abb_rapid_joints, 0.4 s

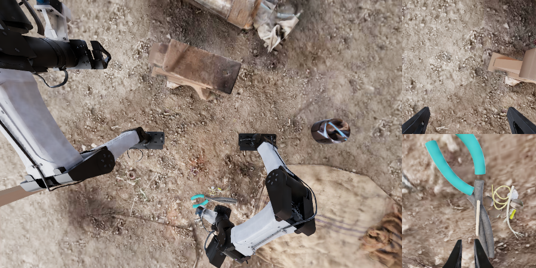R joints 148 114 89 -57 -1 75, -348 -84 79, -14 6 -99, 94 -30 -16, 17. L joints 14 75 93 -81 6 12, 272 350 304, 45 1 -89, 2 -100 0, 95. Camera 47 7 718, -3 0 -100, 2 -100 0
T_ROB_R: MoveAbsJ [147.5,113.5,89.3,-57.0,-1.2,75.1], vmax, fine, tool0;
T_ROB_R: g_MoveTo 16.5;
T_ROB_L: MoveAbsJ [14.1,74.9,92.9,-81.4,6.2,11.6], vmax, fine, tool0;
T_ROB_L: g_MoveTo 94.6;

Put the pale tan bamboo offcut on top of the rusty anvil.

T_ROB_R: MoveAbsJ [147.9,114.2,88.7,-57.9,0.1,75.3], vmax, fine, tool0;
T_ROB_R: g_MoveTo 16.2;
